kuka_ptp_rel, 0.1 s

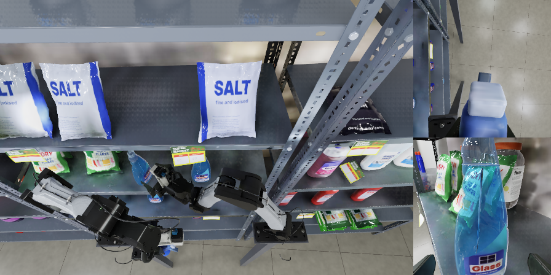R joints 73 125 58 65 17 0, 211 206 492, 56 83 -4, 83 -56 1, 91. L joints -114 56 66 -75 -2 -25, -80 118 591, -15 -40 -90, -99 1 15, 31. Camera -192 -24 1358, 55 0 -83, -2 -100 -1

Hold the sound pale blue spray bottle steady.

R: PTP_REL {A1 -0.97, A2 0.47, A3 0.55, A4 -0.29, A5 -2.84, A6 -0.26}
R: GRIP(91.7)
L: PTP_REL {A1 0.11, A2 0.02, A3 0.01, A4 0.02, A5 0.05, A6 0.10}
L: GRIP(0.0)
